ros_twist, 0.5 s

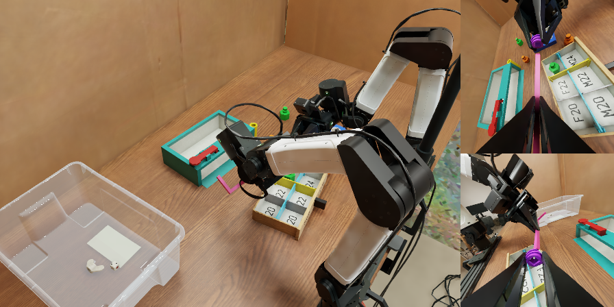R 279 -34 151, 17 98 -11, 95 -19 -25, 23. L 297 72 145, 25 -75 -61, -86 11 -49, 8. Camera -44 666 779, 46 -60 -66, -79 -61 0

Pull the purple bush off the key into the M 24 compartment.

right_twist: {linear: {x: 0.000, y: 0.000, z: 0.000}, angular: {x: 0.00, y: 0.00, z: 0.00}}
right_gripper: {position: 0.012}
left_twist: {linear: {x: -0.001, y: 0.006, z: -0.001}, angular: {x: 0.00, y: 0.00, z: 0.00}}
left_gripper: {position: 0.000}
